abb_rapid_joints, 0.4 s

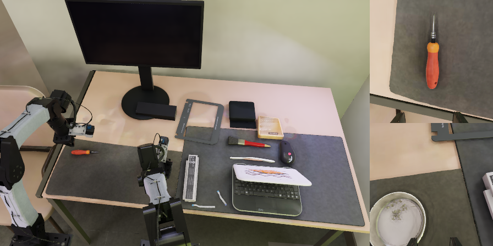R joints 20 69 32 -11 19 24, 314 -175 91, 71 -9 -70, -18 -98 -5, 30. L joints -4 104 87 -64 2 79, 371 198 118, 15 -4 -99, -98 -12 -14, 41. Camera -288 -311 1076, 63 5 -77, 7 -100 0
T_ROB_R: MoveAbsJ [20.0,68.8,32.0,-10.9,19.3,23.9], vmax, fine, tool0;
T_ROB_R: g_MoveTo 29.6;
T_ROB_L: MoveAbsJ [-4.2,104.2,87.2,-64.4,1.6,78.9], vmax, fine, tool0;
T_ROB_L: g_MoveTo 41.3;

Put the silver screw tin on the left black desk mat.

T_ROB_R: MoveAbsJ [19.9,70.2,32.6,-10.5,18.6,23.8], vmax, fine, tool0;
T_ROB_R: g_MoveTo 30.4;
T_ROB_L: g_MoveTo 42.2;
